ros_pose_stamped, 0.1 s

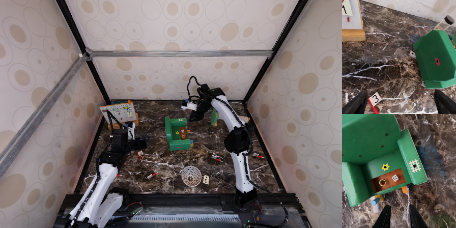R 431 -71 169, 1 48 -88, 95 -27 -13, 25. L 287 228 175, 74 -31 -60, -12 -93 34, 95. Camera -123 63 884, 64 -1 -77, -1 -100 1
right_pose: {position: {x: 0.4309, y: -0.0706, z: 0.1695}, orientation: {x: -0.782, y: -0.572, z: -0.151, w: 0.195}}
right_gripper: {position: 0.0249}
left_pose: {position: {x: 0.2866, y: 0.2284, z: 0.1751}, orientation: {x: 0.894, y: 0.019, z: 0.409, w: 0.182}}
left_gripper: {position: 0.0954}

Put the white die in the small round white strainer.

right_pose: {position: {x: 0.4251, y: -0.0420, z: 0.1157}, orientation: {x: -0.664, y: -0.718, z: -0.136, w: 0.160}}
right_gripper: {position: 0.0250}
left_pose: {position: {x: 0.2866, y: 0.2284, z: 0.1753}, orientation: {x: 0.894, y: 0.019, z: 0.409, w: 0.182}}
